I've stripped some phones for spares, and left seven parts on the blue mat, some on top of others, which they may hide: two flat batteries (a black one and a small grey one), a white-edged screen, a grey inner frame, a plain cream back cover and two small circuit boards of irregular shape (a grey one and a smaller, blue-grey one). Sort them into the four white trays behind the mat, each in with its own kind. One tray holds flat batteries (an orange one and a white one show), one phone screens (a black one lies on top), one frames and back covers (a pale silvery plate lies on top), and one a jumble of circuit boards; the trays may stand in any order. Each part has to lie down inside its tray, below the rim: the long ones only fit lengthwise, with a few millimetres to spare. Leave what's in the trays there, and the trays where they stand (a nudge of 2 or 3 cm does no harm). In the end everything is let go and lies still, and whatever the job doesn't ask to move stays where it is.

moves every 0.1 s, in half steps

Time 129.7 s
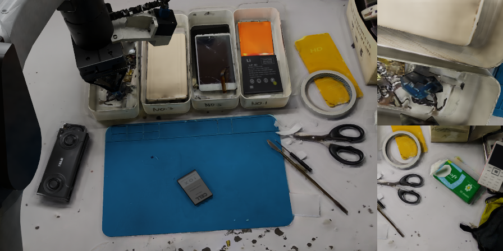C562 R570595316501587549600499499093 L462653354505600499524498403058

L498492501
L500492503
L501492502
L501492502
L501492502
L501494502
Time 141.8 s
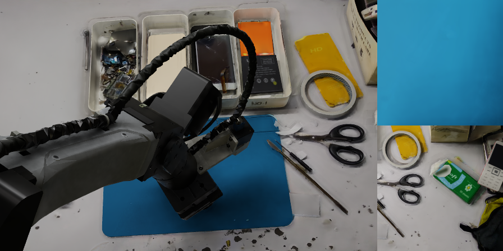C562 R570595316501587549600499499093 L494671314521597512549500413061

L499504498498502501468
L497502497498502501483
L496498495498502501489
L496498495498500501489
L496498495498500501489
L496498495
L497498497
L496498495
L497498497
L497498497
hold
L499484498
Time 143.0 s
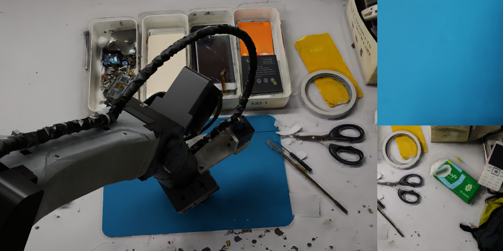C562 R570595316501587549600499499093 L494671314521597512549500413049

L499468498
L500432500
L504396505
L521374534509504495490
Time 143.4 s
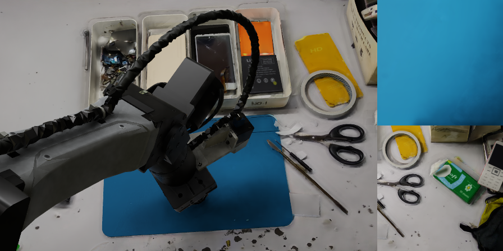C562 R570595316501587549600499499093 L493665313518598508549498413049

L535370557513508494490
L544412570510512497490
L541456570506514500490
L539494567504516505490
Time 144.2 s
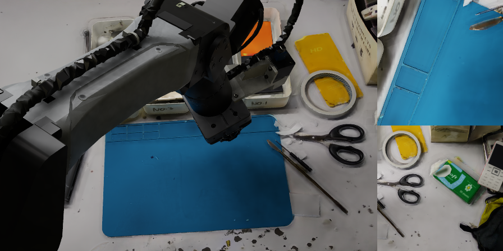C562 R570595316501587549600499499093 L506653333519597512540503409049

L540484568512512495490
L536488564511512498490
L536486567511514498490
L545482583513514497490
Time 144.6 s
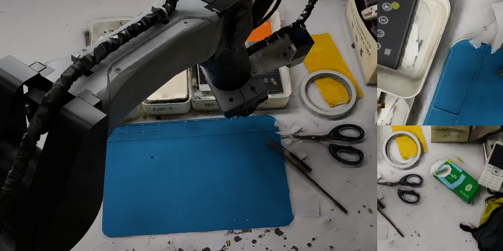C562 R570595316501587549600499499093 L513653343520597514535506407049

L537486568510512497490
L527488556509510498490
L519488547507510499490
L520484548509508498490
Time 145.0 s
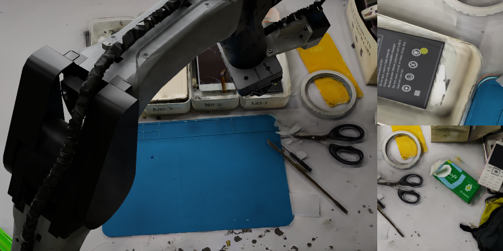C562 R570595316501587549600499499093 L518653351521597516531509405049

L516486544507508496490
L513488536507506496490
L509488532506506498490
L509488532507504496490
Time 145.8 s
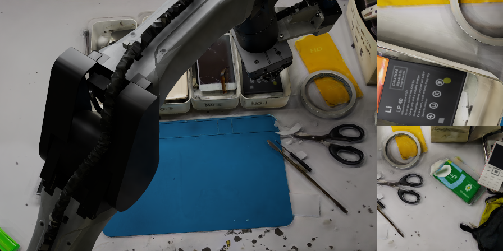C562 R570595316501587549600499499093 L522653357521596517527511404049

L501488523505502496490
L499488517505502496490
L497488515505500496490
L499488517506500495490
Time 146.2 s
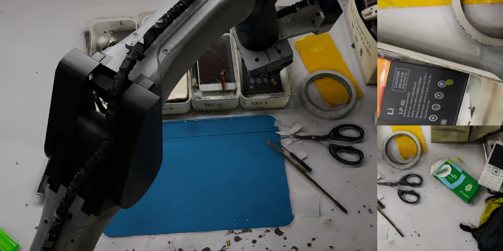C562 R570595316501587549600499499093 L522653358521596516526511404049

L500488518506500495490
L502488517506500495490
L505488515506502495490
L508488509506502495490
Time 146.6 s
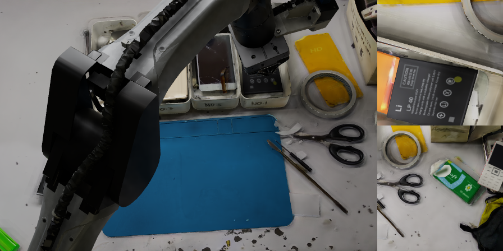C562 R570595316501587549600499499093 L521653359521596518526512404049

L508490506
L507492502
L504494499
L503496497
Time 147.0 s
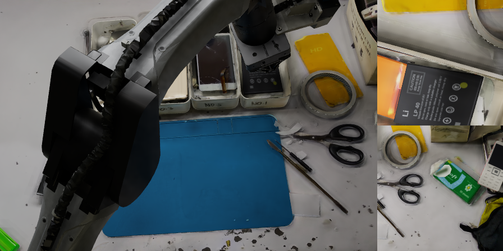C562 R570595316501587549600499499093 L522652360522596519526513404049

L502496496
L502496496
L500496494
L499496496
L499496496
L500496497
L500496497
L500496497
L500504503
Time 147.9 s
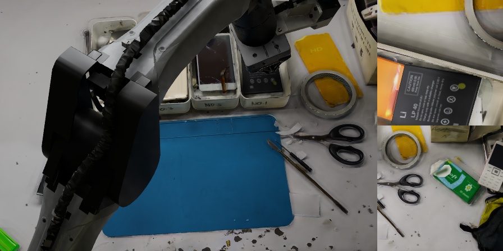C562 R570595316501587549600499499093 L522653360523596519526513404049

L501512510
L503528519
L504542523
L504550526498498501490
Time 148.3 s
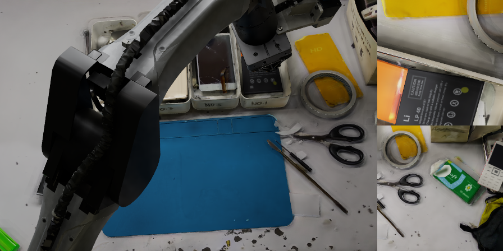C562 R570595316501587549600499499093 L523653361524595520526514404049

L500562521
L497568515495498504490
L496564511
L495560510
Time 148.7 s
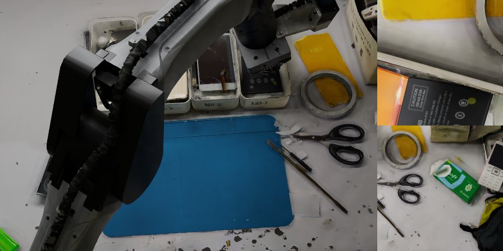C562 R570595316501587549600499499093 L523657362524595520526514404049

L497550508
L497548508
L497550508
L494552505
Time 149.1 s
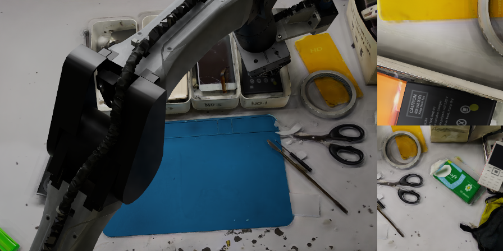C562 R570595316501587549600499499093 L523659363524595520526514404049

L494550505495498504490
L494550505495498504490
L494546505495498504490
L493542504495498504490
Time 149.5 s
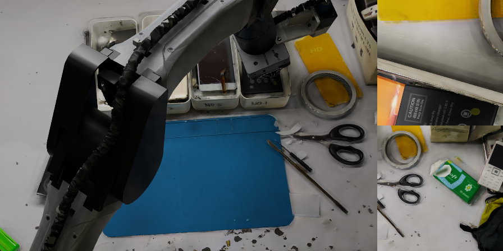C562 R570595316501587549600499499093 L523660363524595521526514405049

L493542504495498504514
L491542502494498505510
L493538504495498504507
L493536504495498504500
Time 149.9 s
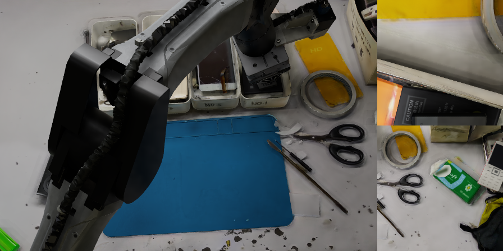C562 R570595316501587549600499499093 L523663363524595520526514404059

L494528502
L496516501
hold
hold
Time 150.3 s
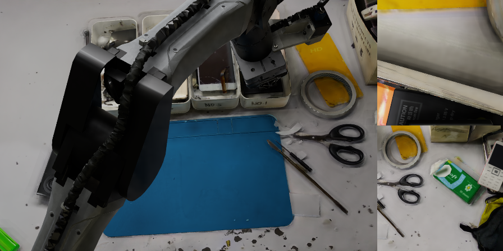C562 R570595316501587549600499499093 L522666363523596519526512404059

L500496500
L500496500
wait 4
L500482500
L500466500500498500500
L492430497499494498500
L483396496497488497500
L454408484495486497500
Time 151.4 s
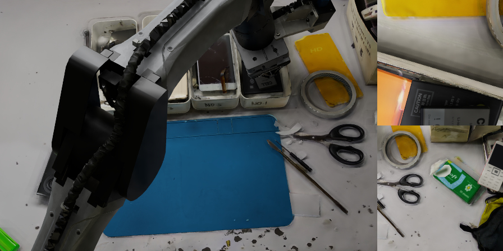C562 R570595316501587549600499499093 L522658364523595520528513405059

L427428473493486495500
L408446460492486497500
L435448474498490494500
L450442485504492489535
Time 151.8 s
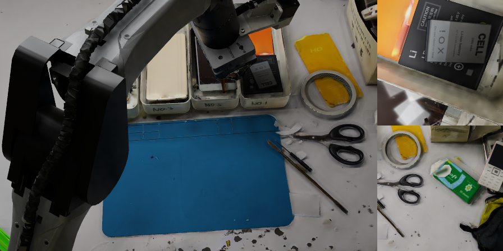C562 R570595316501587549600499499093 L508653359519597516536508407066

L453448482505494488535
L438456471502494487519
L449456483504494489500
L447450487508494488500
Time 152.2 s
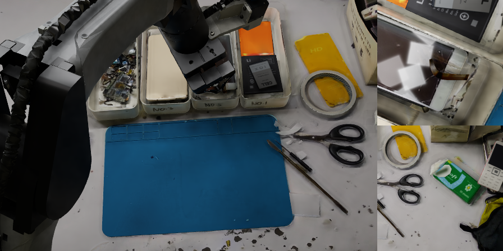C562 R570595316501587549600499499093 L498650356520597516541506409093

L449452483507496489500
L436456471504496489500
L449456480505498490500
L448456482505498490500
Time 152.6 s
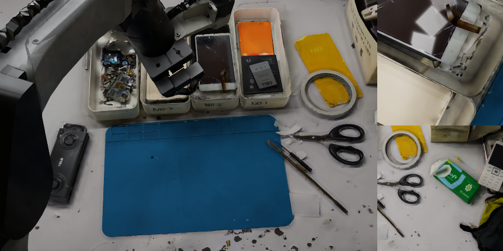C562 R570595316501587549600499499093 L487647352521596517546506411093

L446458477504498489500
L434462469502498490500
L447462475502498490500
L447460475505498490500
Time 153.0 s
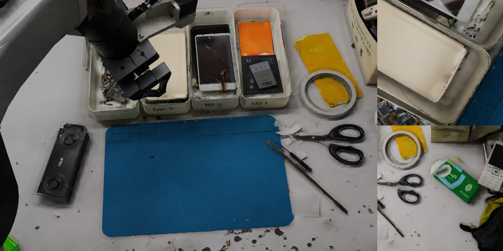C562 R570595316501587549600499499093 L476644350523596519550505413093

L447462469502500490500
L433466462499498490500
L448466470501498492500
L447468466501500492500
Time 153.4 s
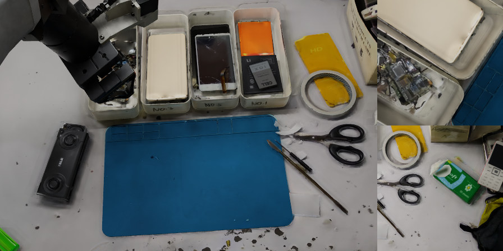C562 R570595316501587549600499499093 L464641347524595521554505416093

L448470461498500491500
L435468455498500491500
L448470463498498491500
L451470461498500491500
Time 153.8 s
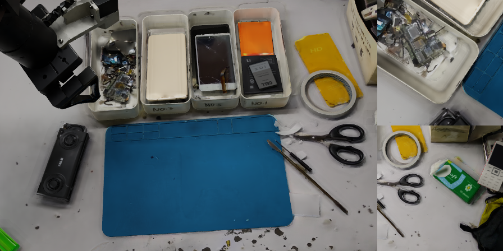C562 R570595316501587549600499499093 L453638344524595521558504418093

L451470458498500491500
L443470454497500490500
L452472459498500491500
L463474463499502490500
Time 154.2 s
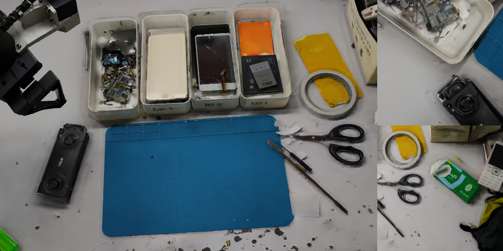C562 R570595316501587549600499499093 L442636340525594522561502421093

L476476466499504490500
L480476467499504490500
L480476470501502492500
L489474475501504492500
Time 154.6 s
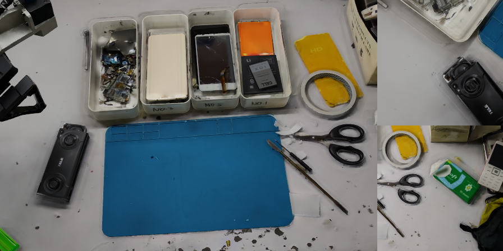C562 R570595316501587549600499499093 L436636338526594522562501422093

L495474478502504493500
L499474480502504493500
L498472483502502493500
L497470484502502493500
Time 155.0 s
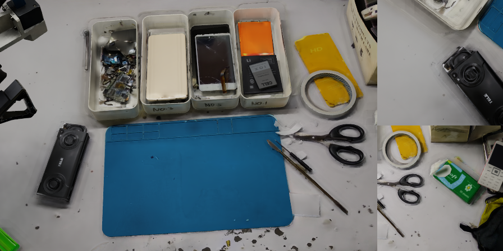C562 R570595316501587549600499499093 L433636336527594520562499422093

L495470485505502493500
L499468490505502493500
L506470492506502495500
L510470494506504495500
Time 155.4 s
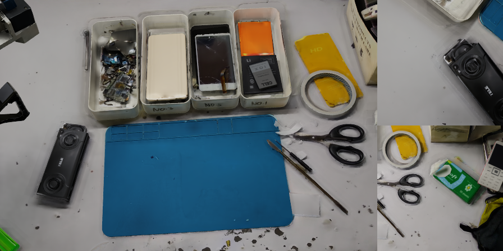C562 R570595316501587549600499499093 L431635335527594520563499422093

L512470495506504495500
L512470495506504495500
L512470495505502493500
L510474497506502495500
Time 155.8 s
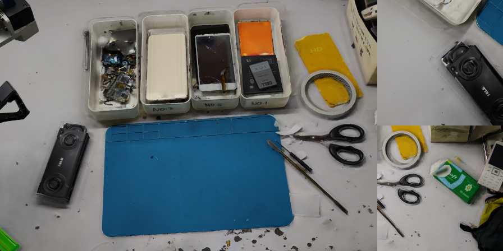C562 R570595316501587549600499499093 L432633335528594521562499422093

L507482496
L505494496
hold
L500504500
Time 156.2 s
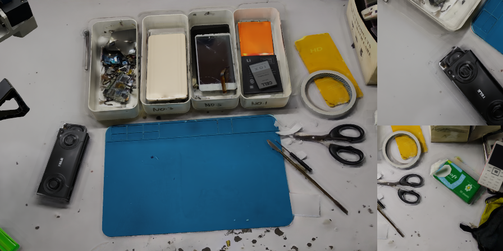C562 R570595316501587549600499499093 L433631334530593523562499421093

L498504501
L498504501
L498504501
L498504501
L498504501
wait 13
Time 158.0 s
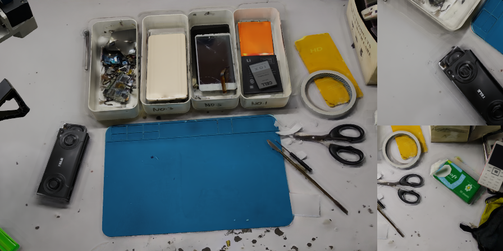C562 R570595316501587549600499499093 L433632334530593522562499421093

done
